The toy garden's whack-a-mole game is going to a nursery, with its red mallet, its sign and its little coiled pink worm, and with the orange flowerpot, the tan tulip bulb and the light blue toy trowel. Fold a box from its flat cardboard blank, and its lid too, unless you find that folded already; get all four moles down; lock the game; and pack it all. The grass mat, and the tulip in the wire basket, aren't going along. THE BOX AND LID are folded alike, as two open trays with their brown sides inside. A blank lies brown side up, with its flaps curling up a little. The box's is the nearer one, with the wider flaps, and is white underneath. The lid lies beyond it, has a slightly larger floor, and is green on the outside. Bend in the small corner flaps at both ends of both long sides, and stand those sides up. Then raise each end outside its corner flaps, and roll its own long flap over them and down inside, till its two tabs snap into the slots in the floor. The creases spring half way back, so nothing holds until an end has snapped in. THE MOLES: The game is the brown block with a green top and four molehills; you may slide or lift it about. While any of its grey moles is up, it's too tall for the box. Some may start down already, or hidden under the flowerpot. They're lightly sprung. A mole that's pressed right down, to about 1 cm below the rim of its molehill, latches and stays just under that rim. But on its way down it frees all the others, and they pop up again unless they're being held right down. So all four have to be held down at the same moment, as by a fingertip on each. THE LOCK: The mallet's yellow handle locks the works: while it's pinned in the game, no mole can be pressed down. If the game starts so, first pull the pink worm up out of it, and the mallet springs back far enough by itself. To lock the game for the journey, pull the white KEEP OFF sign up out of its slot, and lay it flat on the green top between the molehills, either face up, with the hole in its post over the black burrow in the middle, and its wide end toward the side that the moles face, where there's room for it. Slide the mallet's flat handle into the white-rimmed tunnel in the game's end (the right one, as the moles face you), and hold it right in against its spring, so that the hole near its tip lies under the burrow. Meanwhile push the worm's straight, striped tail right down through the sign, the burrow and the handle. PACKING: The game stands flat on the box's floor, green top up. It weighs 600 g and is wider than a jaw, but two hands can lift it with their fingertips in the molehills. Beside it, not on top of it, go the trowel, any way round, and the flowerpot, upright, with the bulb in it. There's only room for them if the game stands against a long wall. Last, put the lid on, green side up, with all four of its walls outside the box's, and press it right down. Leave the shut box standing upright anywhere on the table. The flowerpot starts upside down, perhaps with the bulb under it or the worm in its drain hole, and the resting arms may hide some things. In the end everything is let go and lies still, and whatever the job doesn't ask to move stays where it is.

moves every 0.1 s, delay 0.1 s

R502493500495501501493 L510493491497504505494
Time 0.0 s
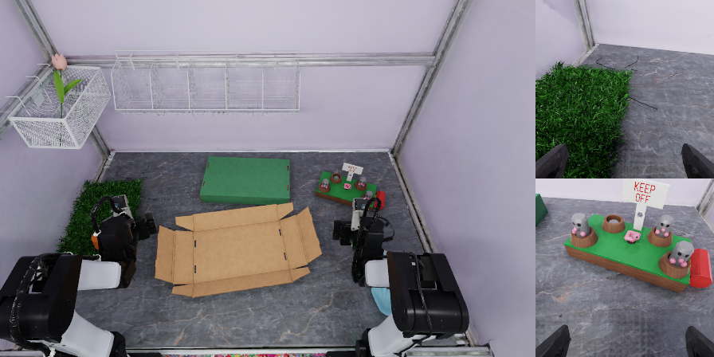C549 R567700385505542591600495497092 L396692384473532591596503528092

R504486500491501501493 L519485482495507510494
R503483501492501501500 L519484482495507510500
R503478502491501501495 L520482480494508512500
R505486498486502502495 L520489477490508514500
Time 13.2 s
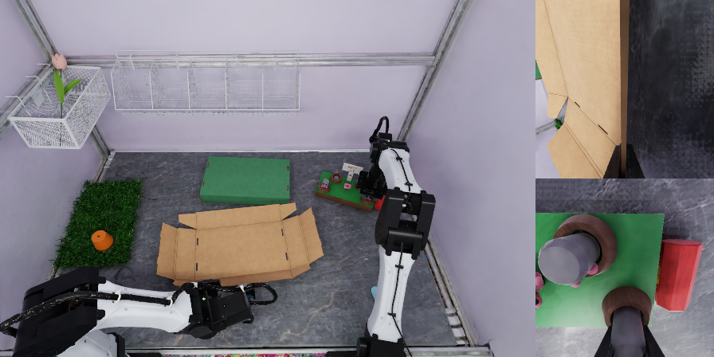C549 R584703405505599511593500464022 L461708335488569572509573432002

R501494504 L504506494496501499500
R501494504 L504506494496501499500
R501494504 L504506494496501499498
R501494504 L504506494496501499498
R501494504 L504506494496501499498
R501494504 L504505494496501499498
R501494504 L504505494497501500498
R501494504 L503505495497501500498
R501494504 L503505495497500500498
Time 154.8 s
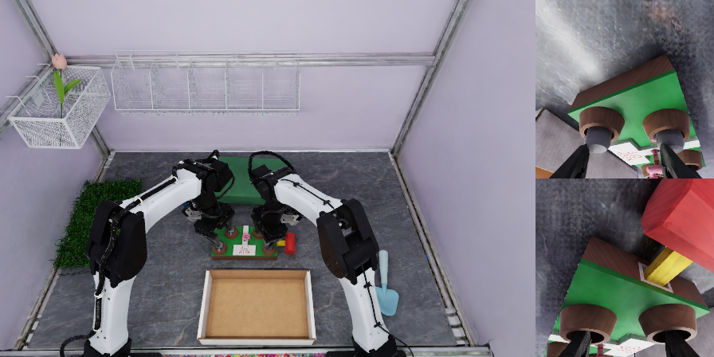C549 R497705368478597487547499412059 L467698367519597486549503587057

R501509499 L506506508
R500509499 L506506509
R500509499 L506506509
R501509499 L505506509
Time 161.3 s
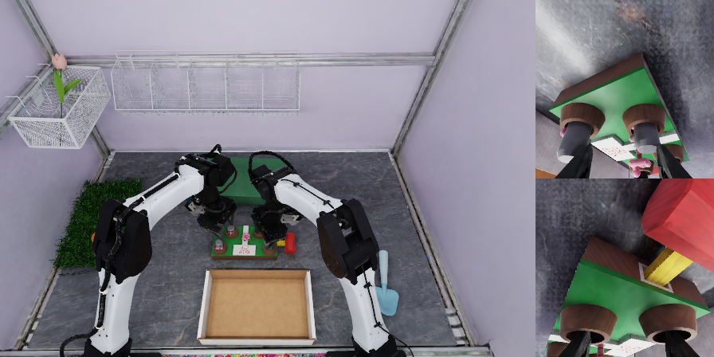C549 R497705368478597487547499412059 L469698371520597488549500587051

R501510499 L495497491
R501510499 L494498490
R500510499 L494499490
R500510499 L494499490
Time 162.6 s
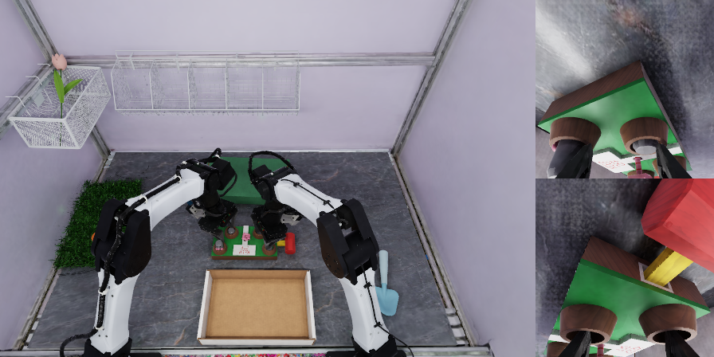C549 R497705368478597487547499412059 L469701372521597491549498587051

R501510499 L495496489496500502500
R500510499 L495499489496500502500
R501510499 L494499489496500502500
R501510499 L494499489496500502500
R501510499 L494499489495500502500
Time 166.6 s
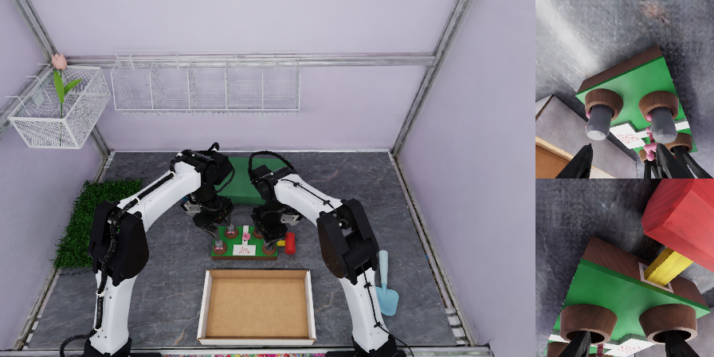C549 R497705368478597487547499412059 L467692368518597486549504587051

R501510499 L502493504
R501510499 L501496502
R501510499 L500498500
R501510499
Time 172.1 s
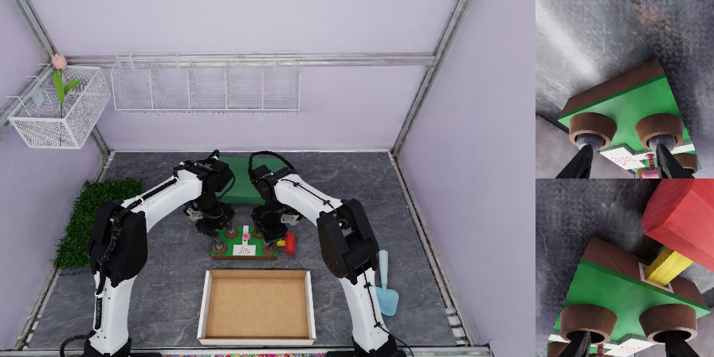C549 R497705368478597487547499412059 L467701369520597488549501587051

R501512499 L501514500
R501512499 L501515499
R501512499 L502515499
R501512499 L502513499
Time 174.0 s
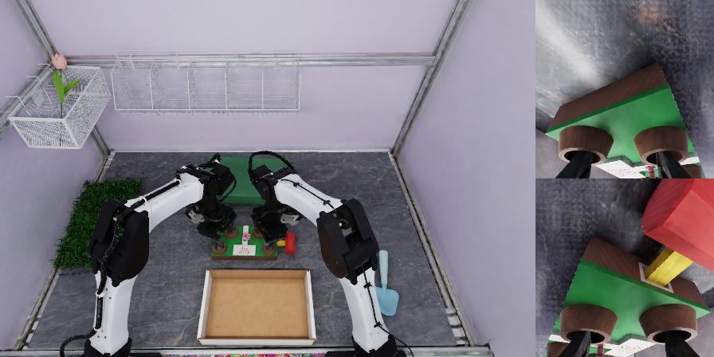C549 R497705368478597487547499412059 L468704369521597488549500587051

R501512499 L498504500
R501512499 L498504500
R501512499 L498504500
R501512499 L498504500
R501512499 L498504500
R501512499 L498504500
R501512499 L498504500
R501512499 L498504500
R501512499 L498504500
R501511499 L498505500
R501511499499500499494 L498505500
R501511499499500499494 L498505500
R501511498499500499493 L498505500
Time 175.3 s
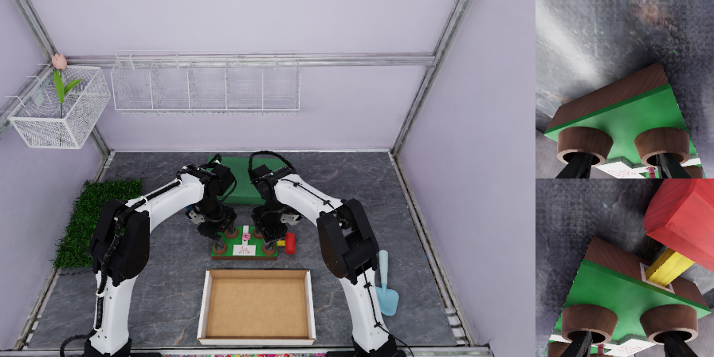C549 R497705368478597488547499412055 L468704369521597488549500587051

R501511498499500499495 L497505500
R500511498 L497505500
R500511499 L497505500
R500511499 L498505500
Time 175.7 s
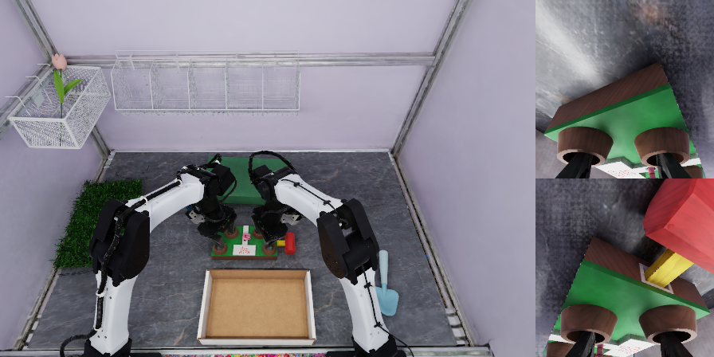C549 R497705368478597487547499412052 L468704369521597488549500587051

R500511499 L498505500
R500511499 L497505500
R500511499 L498505500
R500511499 L497505500
R500511499 L497505500
R500511499 L497505500
R500511499 L497505500
R500501499 L497496500
R500492499 L497486500
R500483499 L497476501
R500473499 L496468501
R500467499 L496462501
R501465497 L495460498
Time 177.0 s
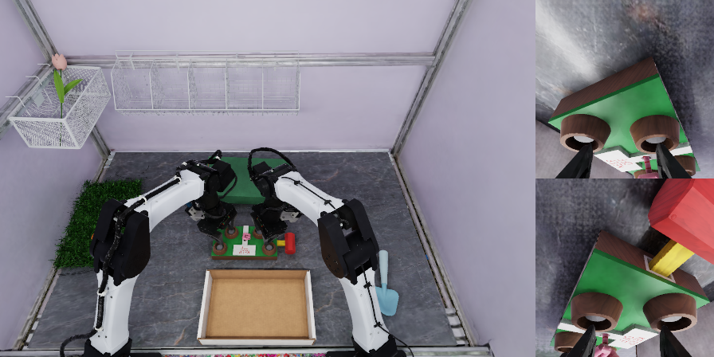C549 R496701369477597489547501412051 L469699370520597489549500587051

R503473494498500498500 L495468496
R504483492497500498500 L495478494
R505491491497500498500 L495486493
R504493493497500498500 L496487495
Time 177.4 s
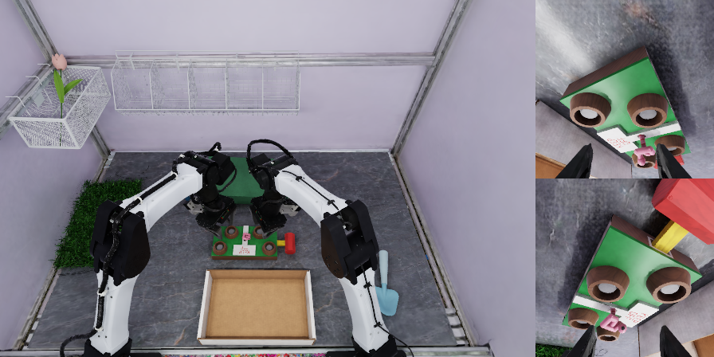C549 R496696369477597489547500412051 L468695370519597488549501587051

R503493495 L497487498
R503493496 L498487498
R502492497 L498487499
R502491497 L498487499
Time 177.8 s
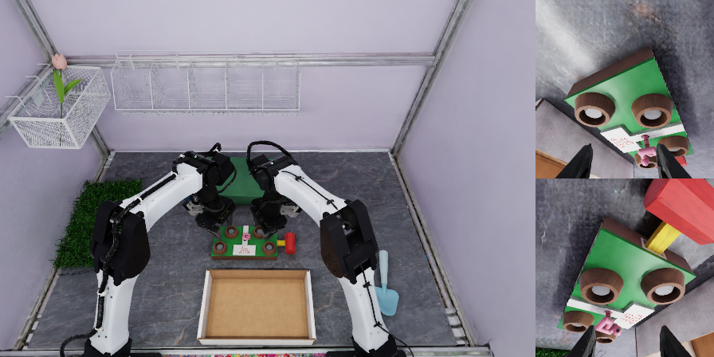C549 R496696369478597487547498412051 L468695369519597487549502587051

R501492498 L498487499
R502493497 L499487499
R501493498 L499487499
R501493498 L499487499
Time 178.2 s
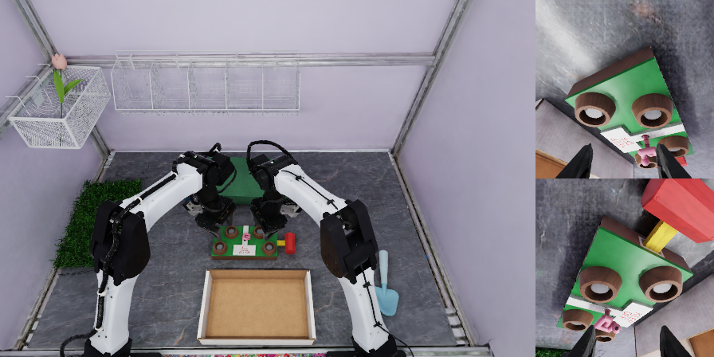C549 R496696368479597487547498412051 L468695369519597487549502587051

R501493498 L498487499
R501493498 L498487499
R501493498 L499488499
R501493498 L499489499
R501493498 L499489500
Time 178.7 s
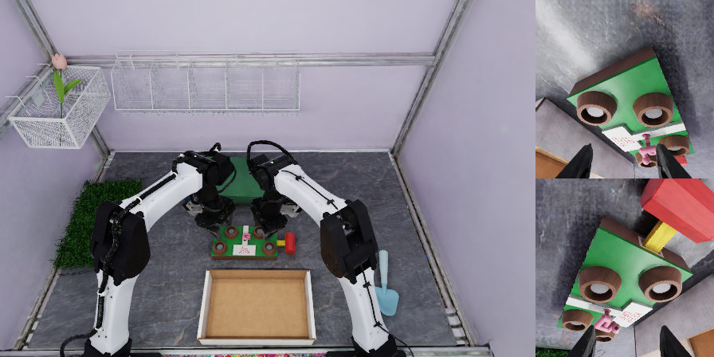C549 R496696368479597487547498412051 L468694369518597487549503587051

R501493498 L499489500
R500493499 L500489500
R500494499 L500489500
R500495500 L500489500
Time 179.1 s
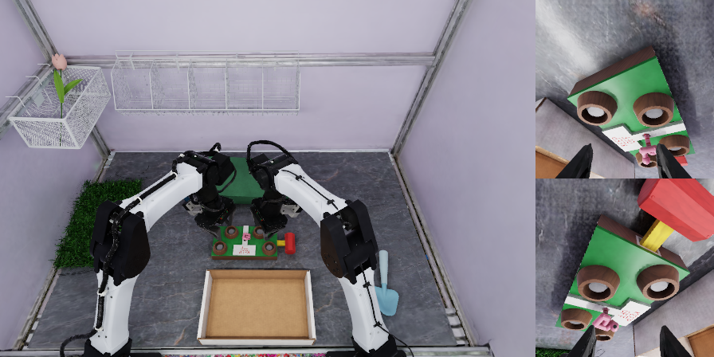C549 R496695368479597486547498412051 L468694369518597487549503587051

R500497499 L499490500
R500496500 L499490500
R500497500 L499490500
R500496500 L500490500
R509496500504495501494 L501488499502506500500
R519496500506490502494 L502487499503511502500
R527496500509486503491 L502487499504516503500
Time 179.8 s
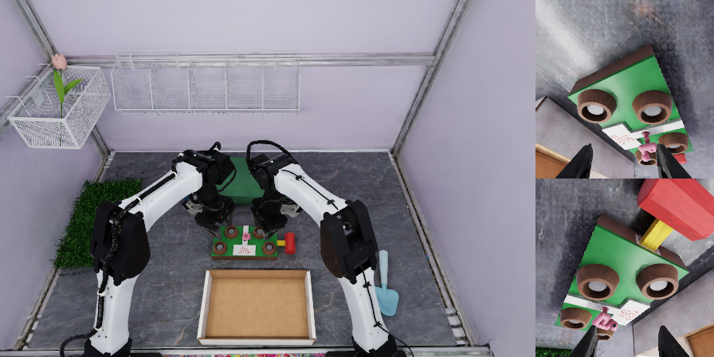C549 R497696367480597485550497413045 L468692370518598488551501586051

R531492503512483504494 L502490497504519505500
R532490508514482505491 L502492495504520506500
R530491509515481505494 L501492495504521507500
R528496508515479504490 L503492496505522507494
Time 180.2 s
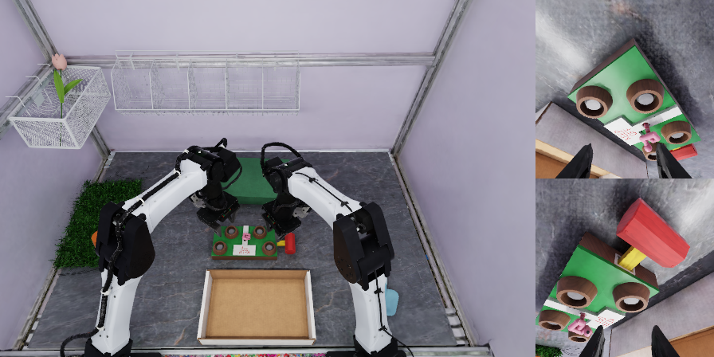C549 R507695365478597488561504421035 L470690369512599490566500575051

R527500507514478503493 L505494496507523507494
R526502507514477503490 L507495496508524506495
R525502507514477503493 L508496497508524506500
R525502507514476503490 L508495499509524506500
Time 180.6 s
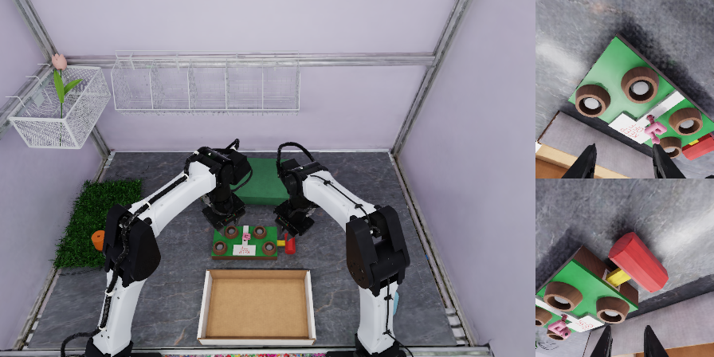C549 R515697365477597490575512435022 L473689367504600494581500559044

R525501507514476503493 L508494501510524506500
R525501507514476503490 L509494502511525505500
R525502506514476503493 L511493503512525504500
R518507506513475502495 L511494504512525503500
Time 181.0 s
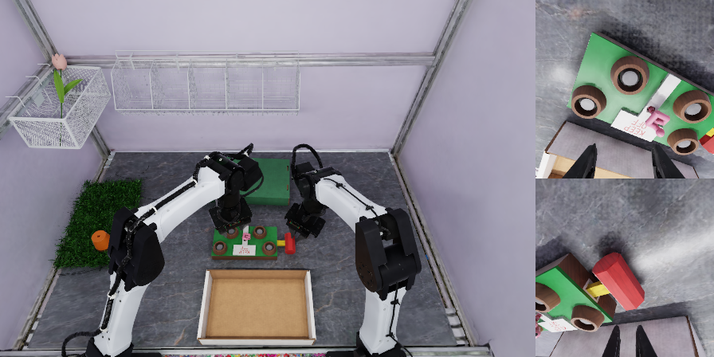C549 R523699365476597493586518453010 L476690366497600501592502538044

R512511506513475502500 L511495504512525502500
R507514506512476502500 L510493504512524500500
R506514506511478502500 L510489505512522499500
R505511508510482502500 L510484506513519497500
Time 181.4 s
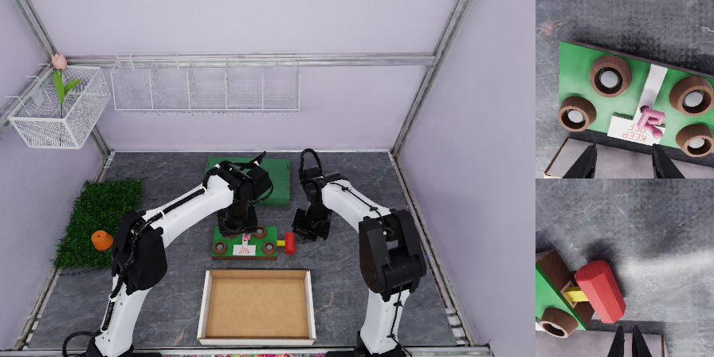C549 R525704365476597494594522474008 L479694365494600506598505517044

R505506508509487501500 L508481507511513496500
R504507507507489501492 L507481506510511496500
R505508505506490501492 L507482506510511496500
R506510504506490501500 L507484504509511497500
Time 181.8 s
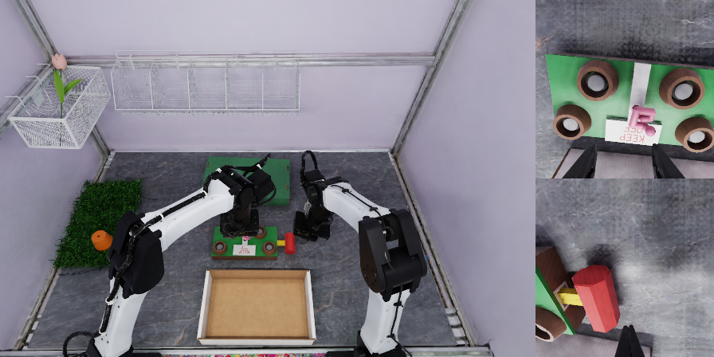C549 R526706366475597496596524486000 L480694366495599512600504505044

R506512504505490500500 L508484503509512497500
R505512504505490500500 L509483504510511496500
R504509505505493500500 L506483504509509496500
R504509503503495500500 L504481505508506496500
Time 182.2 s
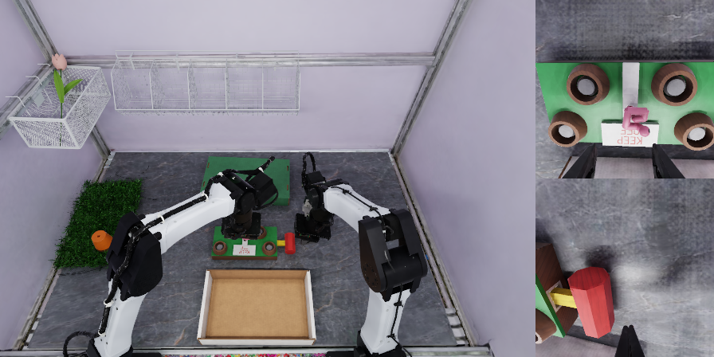C549 R526707366475597497597525495000 L482695365496599515600505496044

R505508502502497500500 L504480506507504496500
R505507503 L503481505506502496500
R504506503 L503481504506502496500
R504506502 L503481504506501496500
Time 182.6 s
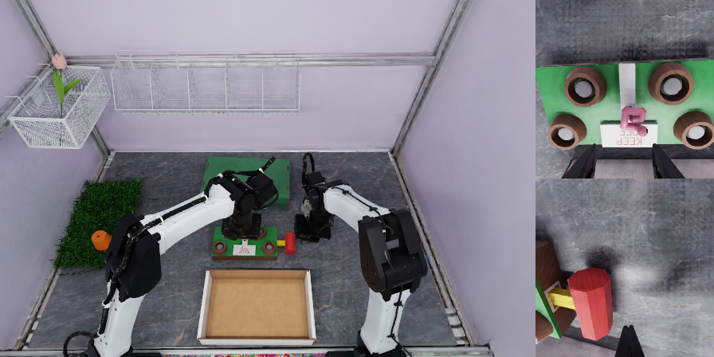C549 R526708366475597497597525497000 L482694365497599516600504494044

R504506502 L503481504506501496500
R504506502 L503481504506501496500
R504506502 L503481504506501496500
R504506502 L503481504505501496500
R504506502 L502483503505501496500
R502504501 L502489502503501497500
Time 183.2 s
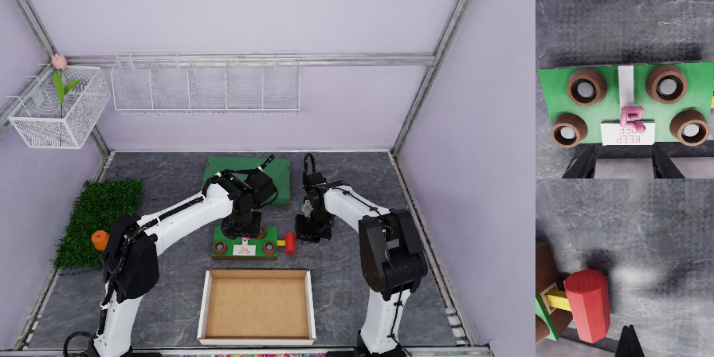C549 R527709366475597498597525498000 L482691366499598519600502494044

R501502501 L501494502
L501498501
L501498501
L501498501
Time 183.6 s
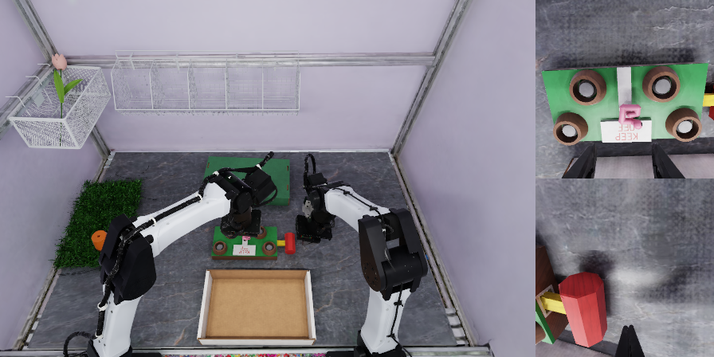C549 R527709367475597498597525498000 L483690366500598520600501494044

L500498501
L500498501
L501498501
L500498501
L500498501
L500498501
L500498501
L500498501
hold
L503505505501504500500
L505511509501506500500
L506514510500506500500
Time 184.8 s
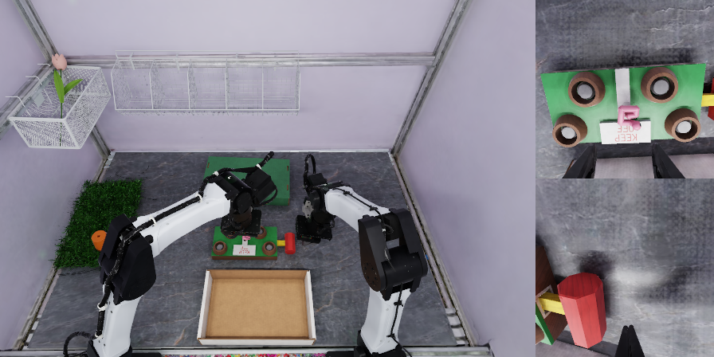C549 R527709367475597498597525498000 L484690367501598521600501491044

L504518508499504500500
L502523505498502501500
L501527503497501501500
L500527502497500502500
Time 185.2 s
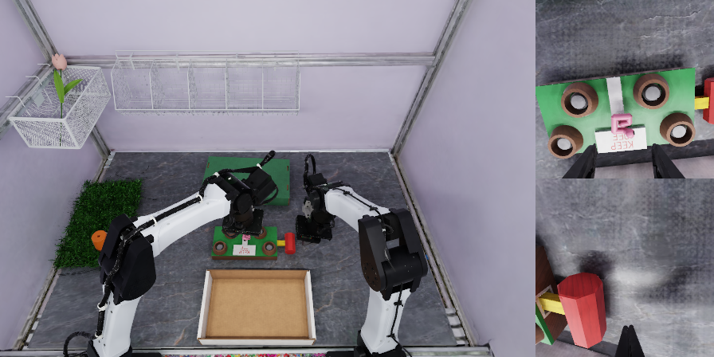C549 R527709367475597498597525498000 L485692368503597523599500487044

L500525503
L501524503
L500525502497500501500
L500526502497500502500
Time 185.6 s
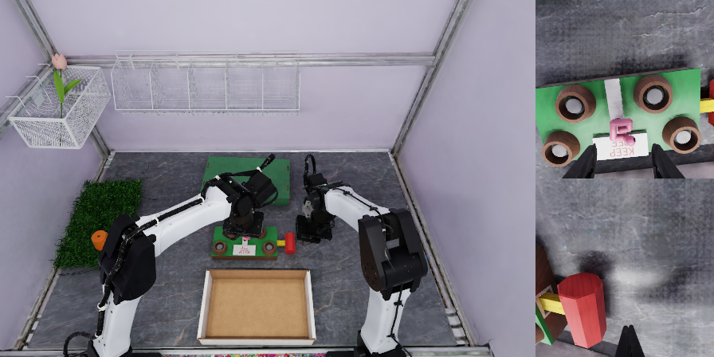C549 R527709367475597498597525498000 L485694368503597524599500486044

L499524502497500502500
L500520502497499501500
L500518502497499501500
L499518501496499502500
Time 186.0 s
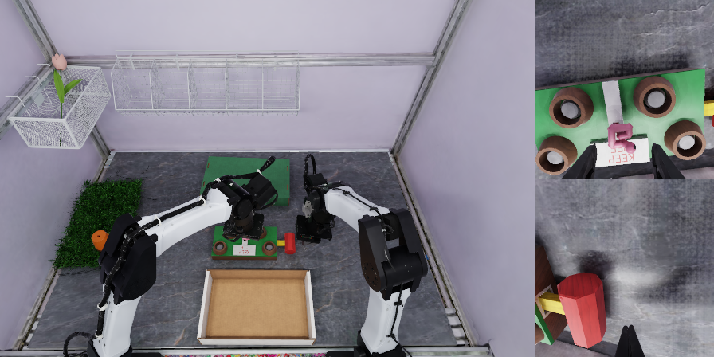C549 R527709367475597498597525498000 L485696368504597524599500486044

L499517501496499502500
L499517501496499502500
L499517501496499502500
L499517501496499502500
L499514501497499501500
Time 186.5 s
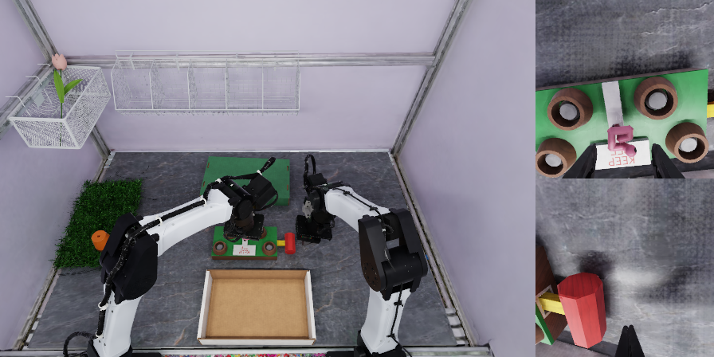C549 R527709367475597498597525498000 L485699368502598522599501486044

L500506501
hold
L502498500
L502498500
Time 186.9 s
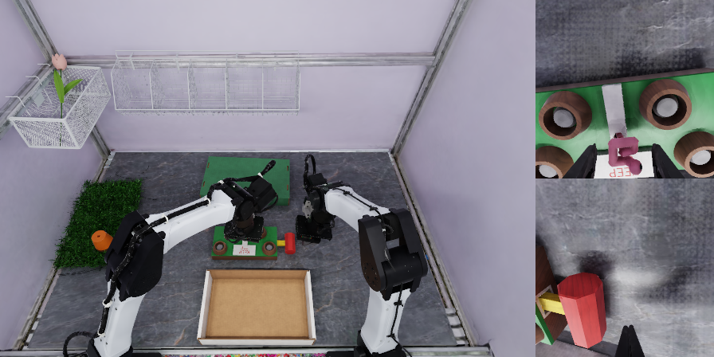C549 R527709367475597498597525498000 L485701369502598520599501486044

L501498500
L501498500
L501498500
L501498500
L501498500
L501498500
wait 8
L499499500
L499501500
L498502500
L497503499
L496503499500500501494
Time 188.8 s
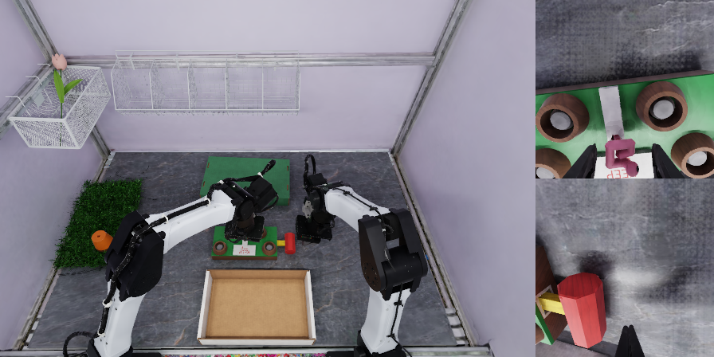C549 R527709367475597498597525498000 L485701369502598521599501486044

L496501499500500501494
L497500500500500500488
L497500500500500500488
L497500500500500500488
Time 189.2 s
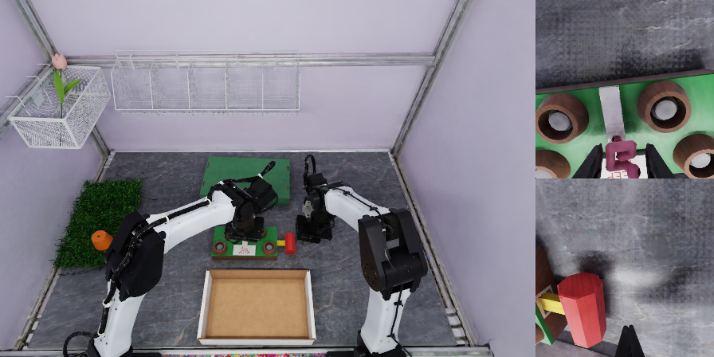C549 R527709367475597498597525498000 L485702369502598521599501486028

L497500499500500501492
L497500499500500501495
L497500499
L497500499
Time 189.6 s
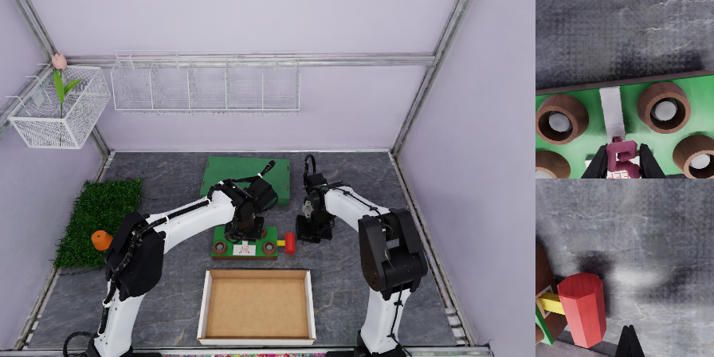C549 R527709367475597498597525498000 L485702369502598521599501487025

L497500499500500501504
L497500499
L497500499
L497500499
L497500499
